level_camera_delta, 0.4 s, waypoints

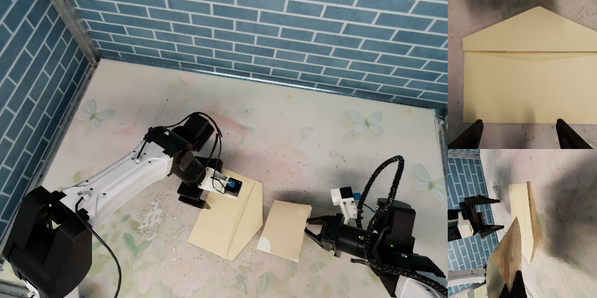R 177 670 116, -80 45 39, 39 89 -23, 1. L -30 712 206, 41 90 -16, -38 1 -92, 80. Camera 763, 0 91 42, 100 0 0

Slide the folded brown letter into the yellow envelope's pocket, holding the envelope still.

R496495504505502494499 L487507505499502506501
